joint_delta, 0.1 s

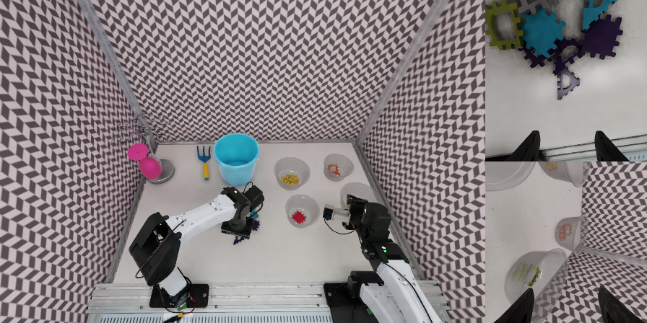R joints -2 37 22 -13 3 -89, 276 -319 157, 87 -8 -49, 48 -3 87, 63. L joints -47 93 68 -65 -1 -33, 190 100 95, -1 0 -100, -26 -97 0, 55. Camera -103 74 892, 63 1 -78, 0 -100 -1

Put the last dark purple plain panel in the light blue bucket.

R498493498502500500501 L510564554479514570501
